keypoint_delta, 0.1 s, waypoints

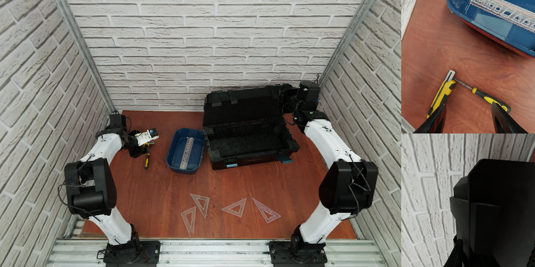R 347 566 669, -8 33 94, 5 94 -33, 17. L -259 760 532, 30 84 46, 42 32 -85, 57. Camera 878, 0 78 62, 100 0 0

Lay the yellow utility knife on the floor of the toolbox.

R501499500498507499498497502 L477507519519490492529499489
